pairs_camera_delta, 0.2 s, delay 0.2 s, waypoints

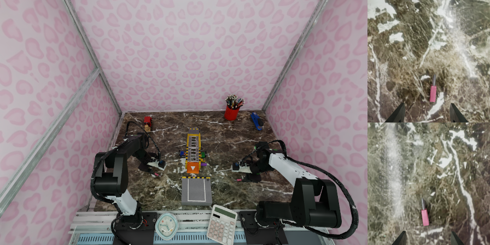R 324 292 830, -34 60 72, 8 -75 66, 52. L -161 265 860, 40 71 58, -36 70 -62, 51. Camera 876, -2 -65 -76

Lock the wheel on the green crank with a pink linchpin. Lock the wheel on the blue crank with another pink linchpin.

R: position x=+2 y=+4 z=-4 rotation rx=+0.3 ry=+0.3 rz=-1.0 grip=+1 | L: position x=-9 y=+3 z=-3 rotation rx=+2.9 ry=-1.1 rz=+4.7 grip=+1
